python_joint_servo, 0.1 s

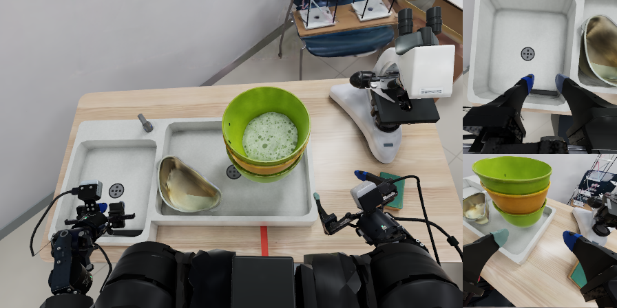R joints -44 30 12 115 17 22 10, 231 -162 195, 83 44 -35, 49 -87 8, 101. L joints 36 -47 -28 90 -51 -13 31, 206 395 123, 62 5 -79, 8 -100 0, 39. Camera -4 10 864, 43 9 -90, 2 -100 -9
right.servo_j([-0.770, 0.527, 0.212, 2.008, 0.298, 0.381, 0.173])
right.gripper.move(0.101)
left.servo_j([0.627, -0.814, -0.487, 1.575, -0.890, -0.224, 0.540])
left.gripper.move(0.039)

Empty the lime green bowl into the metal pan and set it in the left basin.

left.servo_j([0.621, -0.830, -0.519, 1.693, -0.953, -0.184, 0.616])
